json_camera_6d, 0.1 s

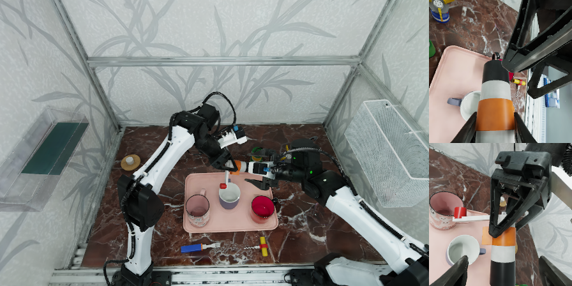R 118 81 730, -82 -4 57, 12 -99 9, 75. L 61 76 758, 69 58 43, 19 42 -89, 39. Camera 889, 0 -64 -77
{"right": {"position": [0.118, 0.081, 0.730], "rotation": [-0.557, -0.146, -0.818, 0.119, -0.988, 0.095], "gripper": 0.075}, "left": {"position": [0.061, 0.076, 0.758], "rotation": [0.698, -0.694, -0.178, 0.194, 0.423, -0.885], "gripper": 0.039}}

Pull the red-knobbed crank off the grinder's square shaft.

{"right": {"position": [0.118, 0.081, 0.730], "rotation": [-0.557, -0.146, -0.818, 0.119, -0.988, 0.095], "gripper": 0.076}, "left": {"position": [0.062, 0.073, 0.753], "rotation": [0.684, -0.701, -0.202, 0.178, 0.429, -0.886], "gripper": 0.000}}
